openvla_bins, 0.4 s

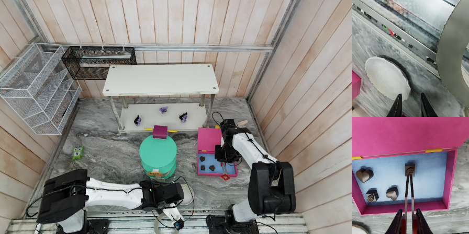R 223 207 869, 0 58 82, 99 12 -8, 19. L -12 365 801, 35 39 85, -79 61 4, 24. Camera 882, 1 -63 -78

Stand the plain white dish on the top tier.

128 128 128 128 128 128 36 128 128 128 127 128 128 65
